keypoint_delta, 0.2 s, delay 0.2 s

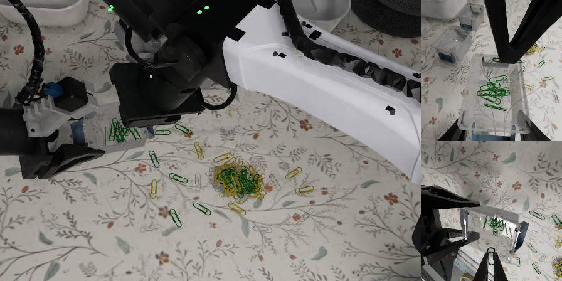R -71 584 251, -44 89 -5, 84 44 31, 7. L -130 630 247, 78 59 22, 28 -1 -96, 56. Camera 704, 4 93 36, 100 -5 0

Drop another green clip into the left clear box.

R496490502492494507480490504 L500500500489500540511499461
